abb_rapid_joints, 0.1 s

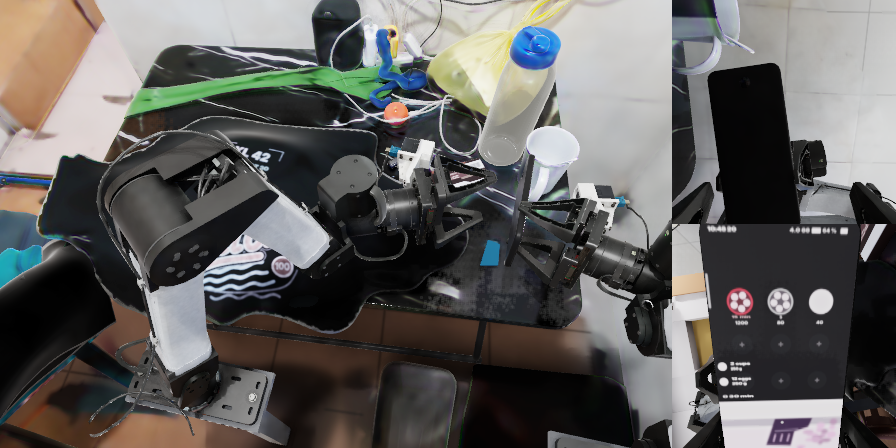R joints 5 94 16 68 -66 88, 276 -122 144, 33 94 -7, -15 -2 -99, 73. L joints -39 108 37 71 32 -91, 296 -59 168, 32 -95 -1, 1 -1 100, 95. Camera -81 10 727, 47 18 -86, 21 -97 -9
T_ROB_R: MoveAbsJ [4.9,94.1,15.9,68.4,-66.0,88.3], vmax, fine, tool0;
T_ROB_R: g_MoveTo 72.7;
T_ROB_L: MoveAbsJ [-39.2,108.5,37.0,71.1,32.0,-90.7], vmax, fine, tool0;
T_ROB_L: g_MoveTo 94.6;

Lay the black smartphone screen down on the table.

T_ROB_R: MoveAbsJ [4.3,93.2,16.7,74.0,-68.5,88.7], vmax, fine, tool0;
T_ROB_R: g_MoveTo 61.7;
